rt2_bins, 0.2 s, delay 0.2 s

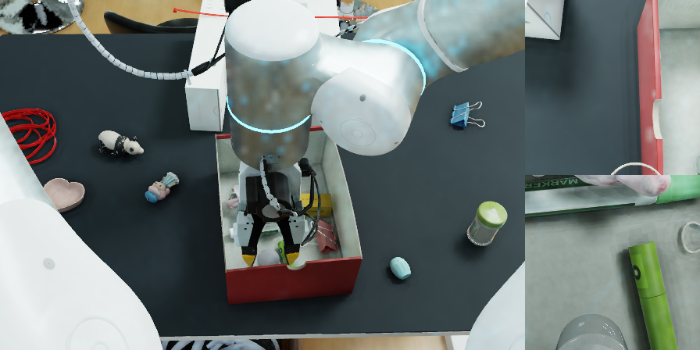R 548 21 66, 0 -1 -100, 6 -100 0, 49. L 803 60 188, 0 1 -100, -99 -10 0, 26. Camera 91 41 843, 62 -1 -78, 0 -100 1

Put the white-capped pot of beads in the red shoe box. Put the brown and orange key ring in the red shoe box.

0 136 89 143 128 127 127 114 113 113 128 127 127 182 255
